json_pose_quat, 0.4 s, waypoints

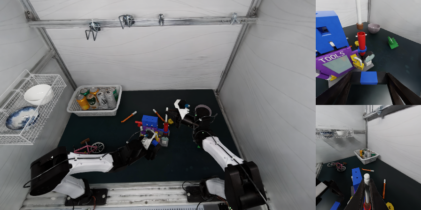R 332 -118 273, 54 84 -3, 84 -54 0, 9. L 229 -44 125, 61 -67 -42, -72 -69 5, 71. Camera -138 -58 879, 65 -1 -76, -2 -100 -1
{"right": {"position": [0.332, -0.118, 0.273], "rotation": [0.331, -0.630, -0.344, -0.613], "gripper": 0.009}, "left": {"position": [0.229, -0.044, 0.125], "rotation": [0.230, 0.781, -0.317, 0.486], "gripper": 0.071}}

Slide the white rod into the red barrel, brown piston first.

{"right": {"position": [0.331, -0.118, 0.259], "rotation": [0.333, -0.637, -0.342, -0.606], "gripper": 0.000}, "left": {"gripper": 0.061}}
